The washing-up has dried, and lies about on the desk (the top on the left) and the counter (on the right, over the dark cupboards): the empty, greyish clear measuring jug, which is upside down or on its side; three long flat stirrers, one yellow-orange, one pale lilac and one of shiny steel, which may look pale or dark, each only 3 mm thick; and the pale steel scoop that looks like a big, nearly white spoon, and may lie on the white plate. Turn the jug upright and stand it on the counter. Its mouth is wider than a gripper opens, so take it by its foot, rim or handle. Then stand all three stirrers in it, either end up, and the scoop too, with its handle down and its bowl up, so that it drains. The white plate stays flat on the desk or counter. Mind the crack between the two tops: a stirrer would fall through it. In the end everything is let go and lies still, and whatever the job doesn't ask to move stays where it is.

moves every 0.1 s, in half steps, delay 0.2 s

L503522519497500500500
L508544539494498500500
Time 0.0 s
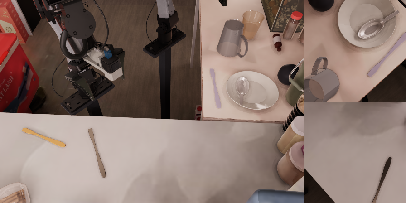C552 R473623357532589466428500431092 L569620449536587466427503432092

L506550548490500498500
L501542548486506494500
L499540544483510491500
L498538537485510489500
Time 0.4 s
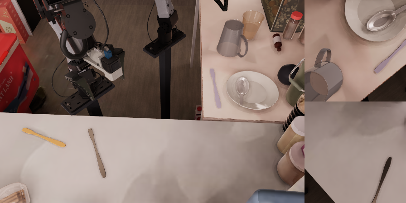C552 R473623357532589466428500431092 L571630457535588468431501428092

L500542535485512489500
L501544537485512487500
L501540537485512487500
L501540534484512482500
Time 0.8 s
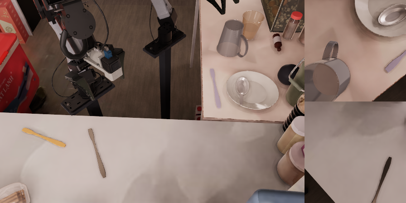C552 R473623357532589466428500431092 L572639466538585464433498426092

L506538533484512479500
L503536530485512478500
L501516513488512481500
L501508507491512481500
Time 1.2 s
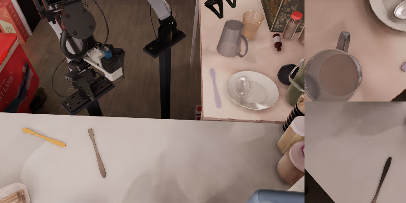C552 R473623357532589466428500431092 L573650475542581460435497424092

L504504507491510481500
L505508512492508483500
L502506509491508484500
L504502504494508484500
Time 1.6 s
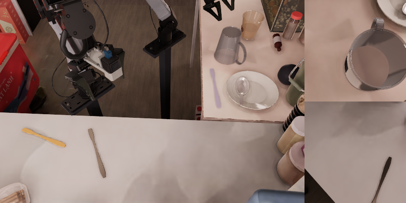C552 R473623357532589466428500431092 L574655479546578457434497425092

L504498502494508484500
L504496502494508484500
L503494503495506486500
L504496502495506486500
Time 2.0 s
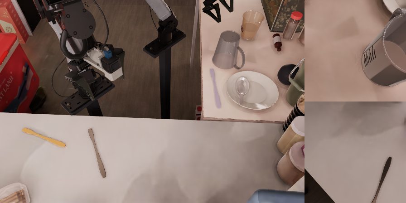C552 R473623357532589466428500431092 L574658482548576456434498425092

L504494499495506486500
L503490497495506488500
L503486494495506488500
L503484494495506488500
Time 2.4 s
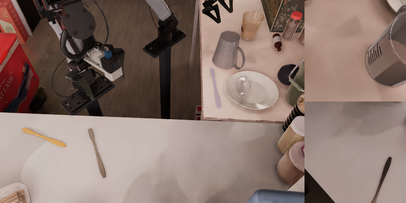C552 R473623357532589466428500431092 L574660483550574455434498425092

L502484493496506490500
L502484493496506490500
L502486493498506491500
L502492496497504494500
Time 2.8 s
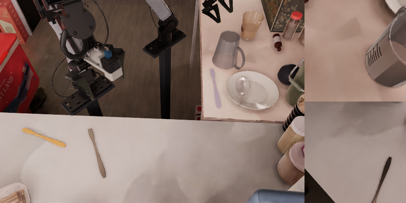C552 R473623357532589466428500431092 L574659483550573454434499425092

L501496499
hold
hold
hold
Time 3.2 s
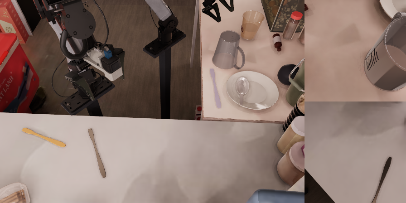C552 R473623357532589466428500431092 L575658483552571452432500427092

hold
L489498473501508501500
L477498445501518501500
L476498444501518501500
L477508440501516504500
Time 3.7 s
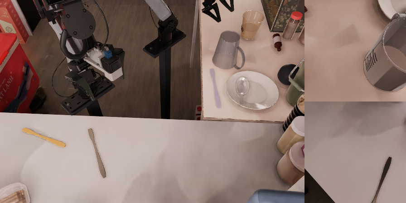C552 R473623357532589466428500431092 L574657481551570450430501429092

L479516433501516507500
L484516447502510509500
L502530458502502509500
L516542464503496506500
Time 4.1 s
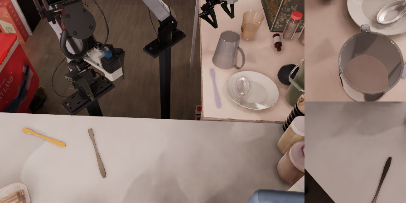C552 R473623357532589466428500431092 L571657469544569443420502440092

L513546472504494510500
L511550479504492516500
L515544484504492513500
L514542482504492510500
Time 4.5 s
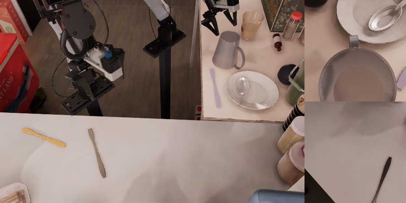C552 R473623357532589466428500431092 L573661462544568441418503443092

L508536488504492510500
L506532492504492510500
L507528493505492509500
L506528492504494507500
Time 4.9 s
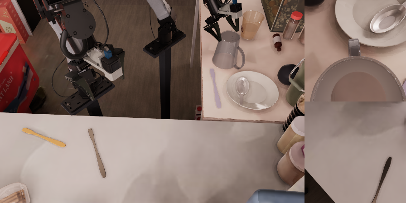C552 R473623357532589466428500431092 L575665459543569441418502442092

L506528492504494507500
L506528492504494507500
L506528492504496507500
L505524493504496507500
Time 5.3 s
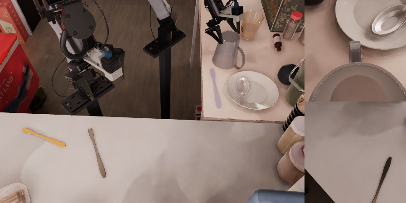C552 R473623357532589466428500431092 L576667458544569442419502442092

L500522497505496509500
L500516500504494507500
L500514500505494506500
L500514500505496506500
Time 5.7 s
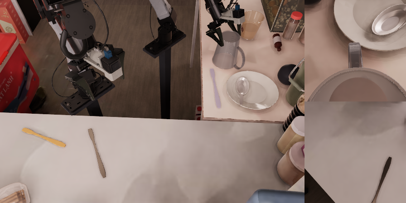C552 R473623357532589466428500431092 L577669457543569442419501442092

L500514500504496504500
L501510501504496504500
L501506501
hold
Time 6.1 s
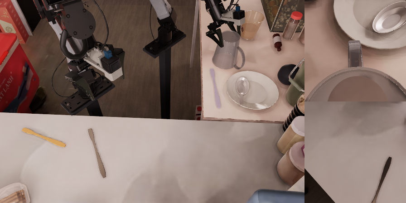C552 R473623357532589466428500431092 L577670457542570443419501441092

hold
hold
hold
L499498499499500499460
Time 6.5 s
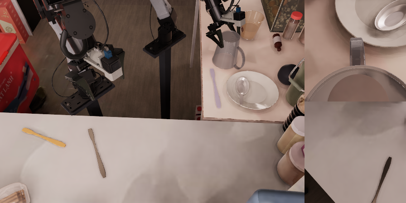C552 R473623357532589466428500431092 L577671457542572445420501440092

L499498499499500499460
L500498500500500500460
L500498500499502499460
L500498500499502499460
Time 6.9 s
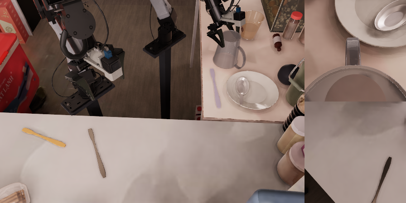C552 R473623357532589466428500431092 L577671457542572445420500440082

hold
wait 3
R500500500500500500460 L499468496
R500500500500500500460 L497438494
R500500500500500500476 L502422493497500500490
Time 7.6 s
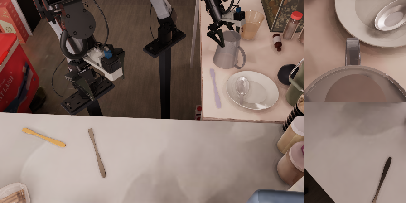C552 R473623357532589466428500431082 L577671457542572445420500440082

R500500500500500500494 L521412467485498498490
L530412440473494503490
L520434444473494509490
L519454434468492518490
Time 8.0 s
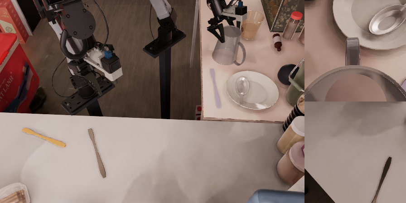C552 R473623357532589466428500431047 L576665456539573445420497440082

L522460423464492522490
L520458406459492529490
L514458403456492535490
L506460403457492539490
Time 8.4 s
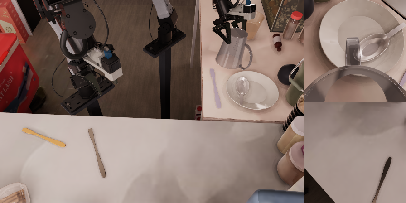C552 R473623357532589466428500431047 L579660445535567435423481440082

L502462404460494542490
L495464402463496545490
L495464402464498546490
R506506503500496494500 L487464403465500548490
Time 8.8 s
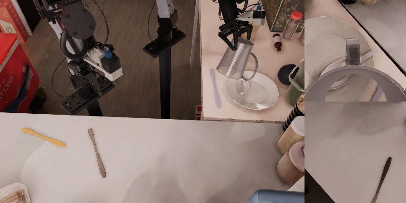C552 R473623357532589466428500431047 L580659430525559424430457443082

R512512508502492487500 L483466404468500548490
R523516514504484478500 L476468405471502551490
R529512523501478469500 L473470408475504553490
R533510527502474463500 L469474409476506554490
